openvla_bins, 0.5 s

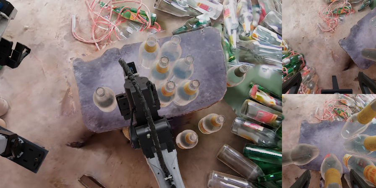R -20 -7 866, -20 -39 90, 95 -30 8, 66. L -345 -135 808, 21 -21 95, 89 45 -10, 93. Camera 1078, 0 -20 -98

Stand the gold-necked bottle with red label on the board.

136 144 115 130 125 122 184 128 128 128 128 128 128 255
